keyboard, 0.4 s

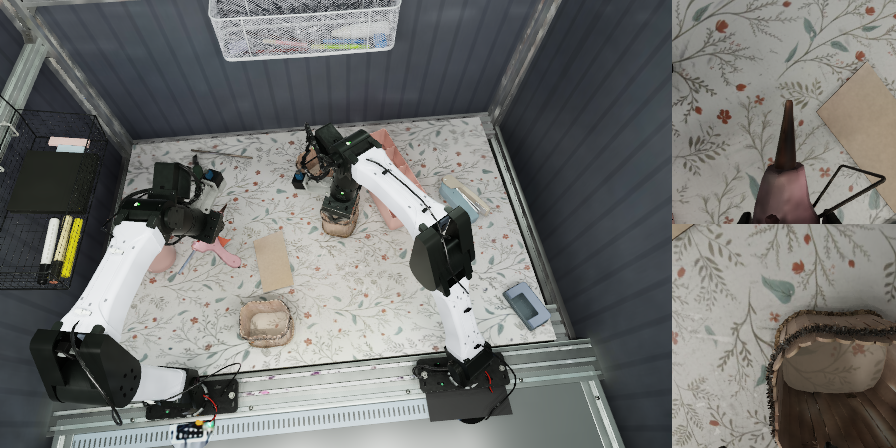R -17 801 459, -18 98 2, 27 3 96, 43. L -295 766 407, 13 90 41, 93 3 -36, 32. Camera 936, -2 88 47, 100 2 0

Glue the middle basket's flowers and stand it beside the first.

R> a5 f49 w1 L> x32
